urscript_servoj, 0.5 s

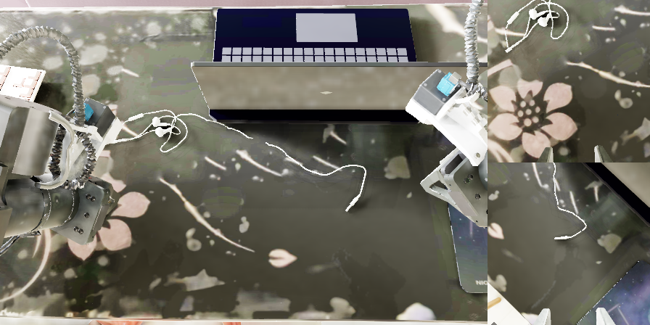R joints 1 60 61 -68 -18 -39, 222 -223 197, 36 31 -88, 69 -73 2, 33. L joints -22 55 46 -52 2 3, 219 184 150, 45 -22 -87, -44 -90 1, 31. Camera -13 -15 691, 45 3 -89, 1 -100 -3
servoj([0.0229, 1.0549, 1.0713, -1.1948, -0.3107, -0.6743]) # right
rq_move(165) # right
servoj([-0.3888, 0.9555, 0.8111, -0.9052, 0.0382, 0.0567]) # left
rq_move(172) # left

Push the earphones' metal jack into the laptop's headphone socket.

servoj([-0.0003, 1.0586, 0.7167, -0.7685, -0.4955, -1.0830]) # right
servoj([-0.3893, 0.9536, 0.8123, -0.8920, 0.0365, 0.0571]) # left
rq_move(171) # left
